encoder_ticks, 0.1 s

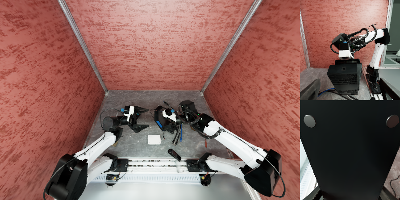R joints 32 71 56 -25 -50 -29, 204 -23 254, 0 90 -44, 100 -3 -7, 67. L joints -18 66 27 71 67 -31, 194 75 342, 1 -98 21, -100 -1 1, 92. Camera -54 59 800, 64 -1 -77, 0 -100 1
2415,2859,2680,1762,1480,1722,67,1839,2798,2359,2861,2814,1690,92

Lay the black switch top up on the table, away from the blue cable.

2441,2823,2663,1911,1456,1821,52,1834,2801,2354,2862,2817,1690,92
